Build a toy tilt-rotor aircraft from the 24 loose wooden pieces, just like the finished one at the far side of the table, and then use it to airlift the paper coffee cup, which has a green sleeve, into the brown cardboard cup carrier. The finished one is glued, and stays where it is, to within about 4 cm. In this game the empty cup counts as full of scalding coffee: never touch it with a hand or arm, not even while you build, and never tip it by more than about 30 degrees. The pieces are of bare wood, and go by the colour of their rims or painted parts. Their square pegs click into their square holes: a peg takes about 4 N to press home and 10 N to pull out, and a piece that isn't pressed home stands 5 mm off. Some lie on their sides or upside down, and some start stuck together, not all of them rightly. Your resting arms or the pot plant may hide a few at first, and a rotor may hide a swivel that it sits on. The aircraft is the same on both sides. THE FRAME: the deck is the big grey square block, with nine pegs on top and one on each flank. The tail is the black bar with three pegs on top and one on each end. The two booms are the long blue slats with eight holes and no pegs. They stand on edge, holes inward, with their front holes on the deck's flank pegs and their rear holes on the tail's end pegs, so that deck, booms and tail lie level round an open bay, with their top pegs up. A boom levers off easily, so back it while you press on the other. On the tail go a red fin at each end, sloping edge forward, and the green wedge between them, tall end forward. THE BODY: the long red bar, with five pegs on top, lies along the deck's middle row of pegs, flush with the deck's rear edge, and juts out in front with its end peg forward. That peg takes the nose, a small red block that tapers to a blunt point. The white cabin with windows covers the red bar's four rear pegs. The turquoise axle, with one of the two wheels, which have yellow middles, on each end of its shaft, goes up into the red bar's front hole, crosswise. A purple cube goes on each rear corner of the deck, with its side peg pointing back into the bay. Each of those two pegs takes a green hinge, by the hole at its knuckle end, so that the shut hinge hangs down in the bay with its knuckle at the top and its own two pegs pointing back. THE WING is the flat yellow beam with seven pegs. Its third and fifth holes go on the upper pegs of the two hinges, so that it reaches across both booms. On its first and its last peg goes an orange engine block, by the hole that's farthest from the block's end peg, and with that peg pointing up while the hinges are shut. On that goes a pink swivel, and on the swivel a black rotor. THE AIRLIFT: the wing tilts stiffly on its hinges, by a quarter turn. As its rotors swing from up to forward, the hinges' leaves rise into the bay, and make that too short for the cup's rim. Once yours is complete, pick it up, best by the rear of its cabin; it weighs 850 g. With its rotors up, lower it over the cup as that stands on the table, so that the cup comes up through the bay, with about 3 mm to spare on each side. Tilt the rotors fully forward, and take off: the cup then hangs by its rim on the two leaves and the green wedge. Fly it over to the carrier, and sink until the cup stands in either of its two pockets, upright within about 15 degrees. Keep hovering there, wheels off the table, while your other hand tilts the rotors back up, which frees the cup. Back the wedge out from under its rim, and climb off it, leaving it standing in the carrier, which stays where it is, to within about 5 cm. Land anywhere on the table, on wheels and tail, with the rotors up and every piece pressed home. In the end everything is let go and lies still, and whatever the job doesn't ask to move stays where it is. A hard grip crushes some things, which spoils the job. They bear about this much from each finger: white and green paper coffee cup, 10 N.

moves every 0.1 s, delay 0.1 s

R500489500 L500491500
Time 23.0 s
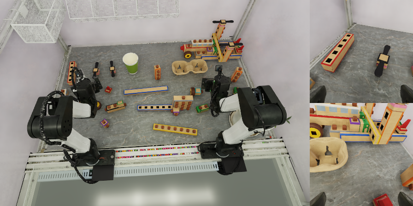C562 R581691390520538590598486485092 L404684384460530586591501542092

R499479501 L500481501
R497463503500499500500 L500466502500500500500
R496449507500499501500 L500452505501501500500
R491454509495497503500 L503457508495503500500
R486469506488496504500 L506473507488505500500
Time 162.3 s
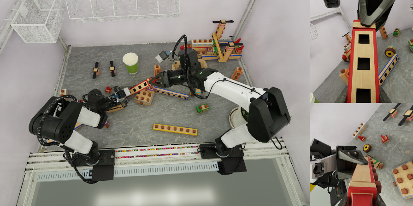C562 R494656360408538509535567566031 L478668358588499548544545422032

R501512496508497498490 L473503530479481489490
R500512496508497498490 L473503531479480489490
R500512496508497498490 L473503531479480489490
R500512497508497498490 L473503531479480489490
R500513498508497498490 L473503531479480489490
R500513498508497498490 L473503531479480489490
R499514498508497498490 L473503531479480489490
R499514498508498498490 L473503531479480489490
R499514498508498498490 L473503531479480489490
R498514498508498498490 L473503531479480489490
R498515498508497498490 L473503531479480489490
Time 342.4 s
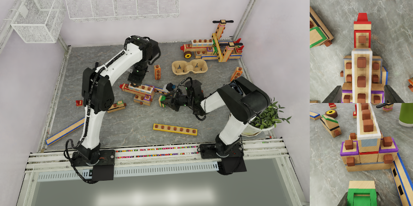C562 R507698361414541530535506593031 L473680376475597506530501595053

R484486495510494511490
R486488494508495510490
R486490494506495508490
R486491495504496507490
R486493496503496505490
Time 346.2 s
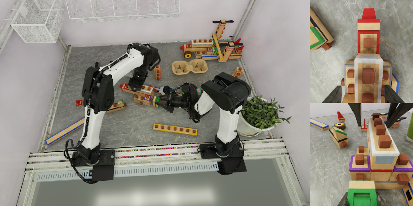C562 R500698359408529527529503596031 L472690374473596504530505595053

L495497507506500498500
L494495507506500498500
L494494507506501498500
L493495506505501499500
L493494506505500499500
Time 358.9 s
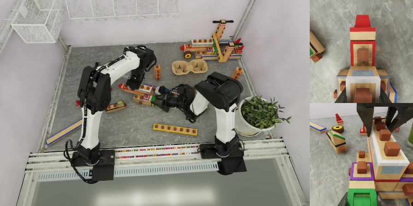C562 R495698361409527530531500595031 L468693377474596508529500596031

R507506496498501497490 L494499500501501503490
R506506496498500497490 L494499501501501503490
R506506497 L493499501501501503490
R505507497 L493499502501501503490
R505507498 L492499502501500503490
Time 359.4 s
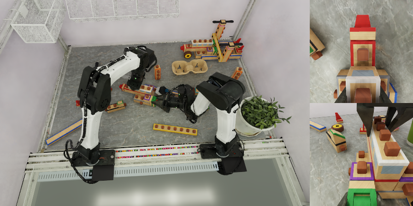C562 R495698360409528530531499595031 L469693376475596508530500595031

R505507498 L492499502501500503490
R505505498 L495499501
R504504498498500499490 L498500500501501502490
R504503499 L500500499
R502502499 L502500499501501501490
R501501498499499499490 L504500499500501500490
R501501499 L502500500
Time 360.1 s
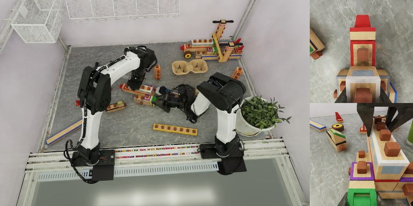C562 R495698360409529530531499595031 L469693376475596508530500595031

R501501499
hold
hold
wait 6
R501501500499500500515
R502501500499500500515
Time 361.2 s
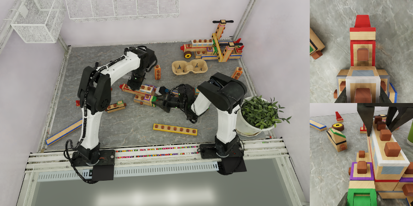C562 R495698360409529530531499595031 L469693376475596508530500595032

R502501500499500500513
R501503500
R500505499
R500505500
R500505500
R500504500
R500504500
R500504500
R501504501
R501504501
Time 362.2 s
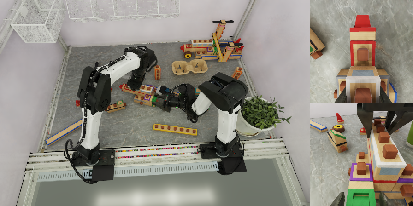C562 R496697360409528530530499595044 L469693376475596508530500595032

R501504501
R501504500
R500503500
R500503500
R500502500
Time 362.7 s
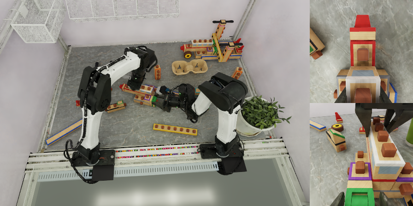C562 R496698361409529530531499595044 L469693376475596508530500595032

hold
hold
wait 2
R506492498
R511484497
R515475496500501498500
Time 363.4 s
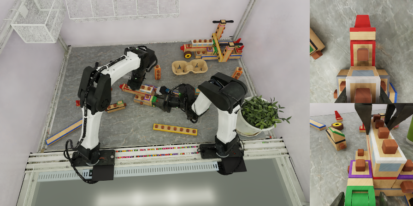C562 R498698360410531530532501595044 L469693376475596508530500595032

R517464499501501497500
R511471503500501492500
R507487505497502487500
R504500507495503481500
R506503508495505479500
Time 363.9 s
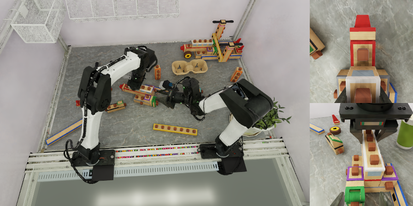C562 R501689363415541534537499593044 L469693376475596508530500595032

R511503506496505476500
R512504503496503474500
R516507500496502472506
R519509497497501471506
R522509492497500471506
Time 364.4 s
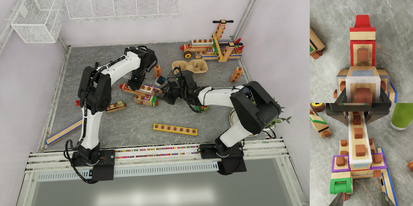C562 R505692365431564535540493591050 L469693376475596508530500595032

R524507490497498471500
R525502490498497472500
R526499490498496472500
R528498488497494472500
R529498486497493472500
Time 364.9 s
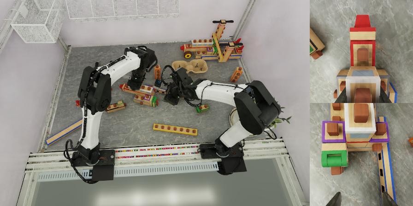C562 R513695363456584531535484592052 L469693376475596508530500595032

R531498485496492471500
R532499482495491471500
R534499482494490471500
R535498481493489471500
R536496480493489471500
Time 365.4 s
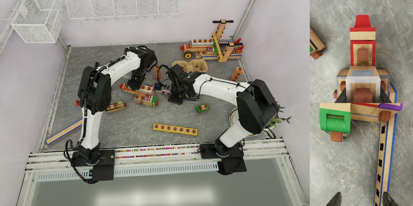C562 R522694360482595525522478595052 L469693376475596508530500595032

R536493480492488471500
R537492479492487471500
R537491480491486471500
R538491479491486471500
R538491480490485471500
